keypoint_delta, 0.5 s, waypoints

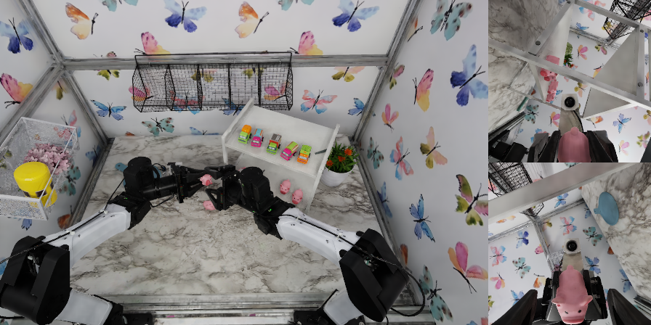R -104 637 454, -79 23 57, -3 91 -41, 69. L -121 643 472, 90 17 41, 0 -93 38, 23. Camera 893, 0 77 63, 100 0 0

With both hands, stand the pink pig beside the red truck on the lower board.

R499500499499537484501462517 L500500500500504498500496502
